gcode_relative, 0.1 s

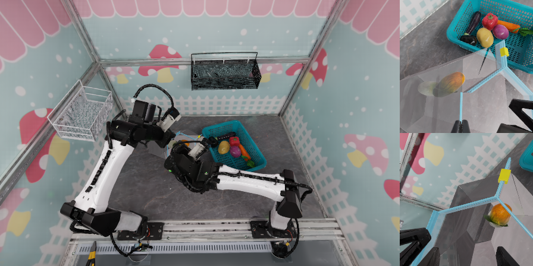R 263 95 301, 93 18 -32, -15 -60 -78, 55. L 302 143 331, 48 -49 -73, -74 -67 -4, 1. Camera -132 34 876, 63 -1 -77, -1 -100 0

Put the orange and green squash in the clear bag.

T1 G91 G1 X-0.5 Y0.0 Z-0.1 A0.2 B-0.1 C0.0 S55.1
T2 G91 G1 X0.0 Y0.0 Z0.0 A0.0 B0.0 C0.0 S0.0
